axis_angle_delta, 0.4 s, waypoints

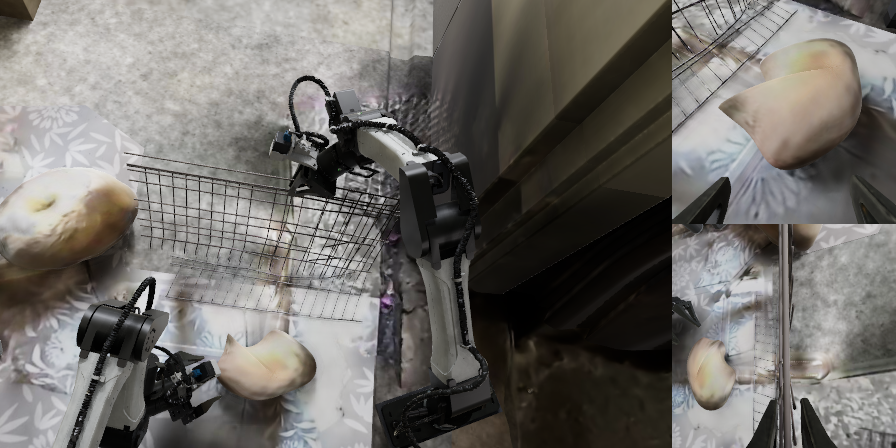R 475 -186 306, 5 61 -79, 88 -40 -26, 17. L 192 68 94, 12 -78 -62, -99 -16 0, 84. Camera 50 28 1273, 31 -26 -91, -31 -94 16

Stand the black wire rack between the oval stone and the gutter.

right position: -0.1 -0.3 0.4; rotation: 0.86 0.43 0.29 0.2; gripper: 6.8
left position: 0.0 0.0 0.0; gripper: 8.5
